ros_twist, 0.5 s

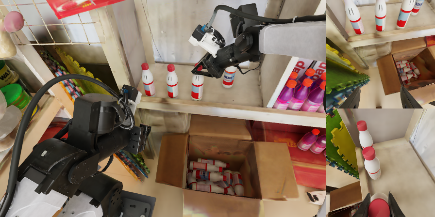R 431 68 634, 20 78 -60, 97 -25 -1, 24. L 192 195 618, 76 -13 -64, -17 -99 0, 56. Camera -75 20 1043, 61 22 -76, 23 -97 -10

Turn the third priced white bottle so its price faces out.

right_twist: {linear: {x: -0.001, y: 0.000, z: -0.009}, angular: {x: 0.00, y: 0.00, z: -0.01}}
right_gripper: {position: 0.013}
left_twist: {linear: {x: 0.000, y: 0.000, z: 0.000}, angular: {x: 0.00, y: 0.00, z: 0.00}}
left_gripper: {position: 0.057}
